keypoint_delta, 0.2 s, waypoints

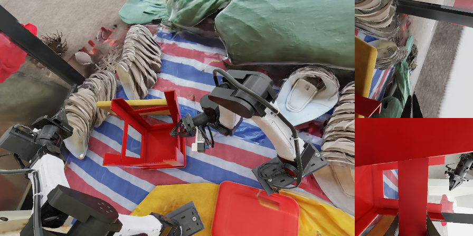R -182 694 247, -93 9 -35, -9 -100 -1, 25. L -541 498 293, -17 32 93, -26 -92 27, 0. Camera 883, -22 89 40, 97 24 0

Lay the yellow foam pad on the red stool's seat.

R500500500499475499503524500 L496497526507519495504518491
